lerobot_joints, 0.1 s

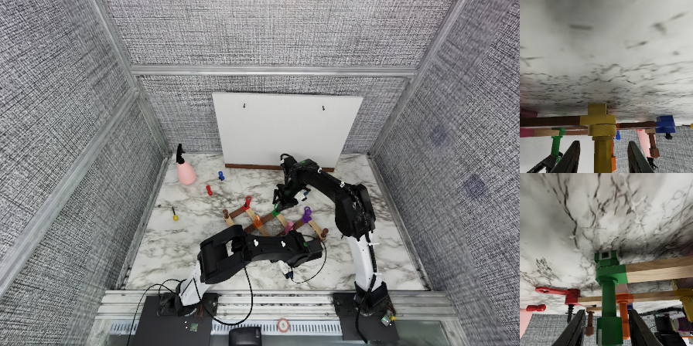R joints 28 129 108 -65 -30 99, 361 -17 70, -18 47 -86, -94 -33 1, 40. L joints -72 119 81 -61 -38 78, 206 8 46, 56 31 -77, -45 89 3, 43. Camera -124 59 886, 64 0 -77, 0 -100 0
{"right_j1.pos": 27.9, "right_j2.pos": 129.2, "right_j3.pos": 107.9, "right_j4.pos": -65.2, "right_j5.pos": -30.2, "right_j6.pos": 99.4, "right_grip.pos": 42, "left_j1.pos": -71.9, "left_j2.pos": 119.0, "left_j3.pos": 81.4, "left_j4.pos": -61.4, "left_j5.pos": -38.2, "left_j6.pos": 78.3, "left_grip.pos": 46}

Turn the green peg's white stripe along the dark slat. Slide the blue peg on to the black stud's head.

{"right_j1.pos": 27.7, "right_j2.pos": 127.9, "right_j3.pos": 108.1, "right_j4.pos": -66.3, "right_j5.pos": -30.9, "right_j6.pos": 99.9, "right_grip.pos": 43, "left_j1.pos": -73.8, "left_j2.pos": 117.0, "left_j3.pos": 87.9, "left_j4.pos": -71.7, "left_j5.pos": -39.9, "left_j6.pos": 75.1, "left_grip.pos": 47}
